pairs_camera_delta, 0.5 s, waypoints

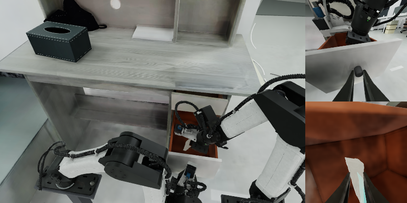R 173 173 834, -23 33 92, 36 -85 39, 28. L 144 258 737, 42 -54 73, 90 31 -30, 20. Camera 793, 0 -72 -70

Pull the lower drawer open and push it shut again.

R: position x=+0 y=+1 z=+6 rotation rx=+0.0 ry=+1.1 rz=+1.2 grip=+22 | L: position x=-1 y=-3 z=+1 rotation rx=-0.2 ry=-0.4 rz=+0.0 grip=-6
